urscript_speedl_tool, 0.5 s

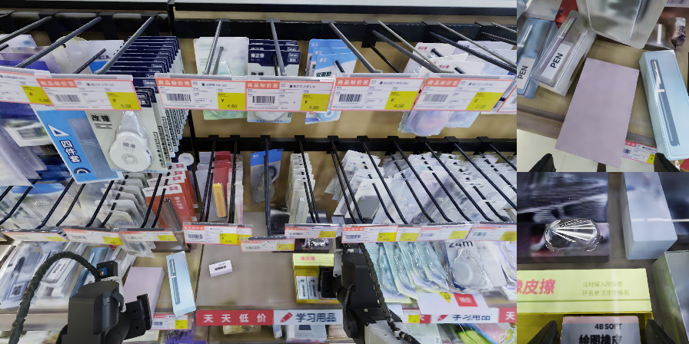R 212 698 344, 0 65 76, 100 0 -1, 65. L -270 619 223, -18 72 68, 97 0 26, 73. Camera 737, 1 70 72, 100 -2 0

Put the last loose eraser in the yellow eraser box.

speedl(in_tool([0.063, -0.104, -0.034, 0.05, 0.23, 0.01]), a=5) # right
rq_move(78) # right
speedl(in_tool([0.000, 0.000, 0.000, 0.00, 0.00, 0.00]), a=5) # left
rq_move(53) # left
